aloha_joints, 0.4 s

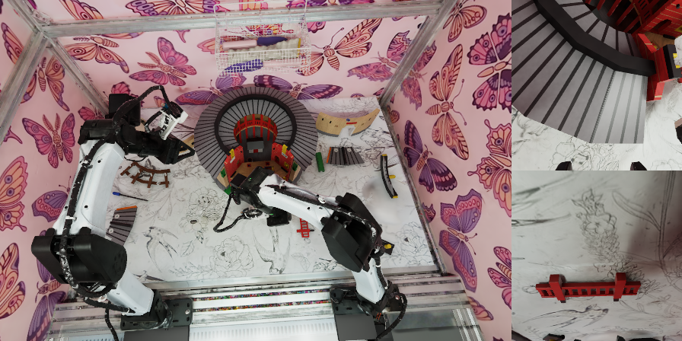R joints 49 121 94 -83 19 -36, 254 -98 78, 2 -46 -89, 100 -2 3, 19. L joints -3 107 106 -68 38 29, 410 184 248, 26 -64 -73, -67 -66 34, 33. Camera 25 7 869, 44 -2 -90, -6 -100 -1
[-0.045, 1.871, 1.844, -1.182, 0.670, 0.508, 0.36, 0.857, 2.117, 1.646, -1.444, 0.338, -0.630, 0.20]

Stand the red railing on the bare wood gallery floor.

[-0.045, 1.871, 1.844, -1.182, 0.670, 0.508, 0.36, 0.810, 2.203, 1.706, -1.470, 0.358, -0.663, 0.21]
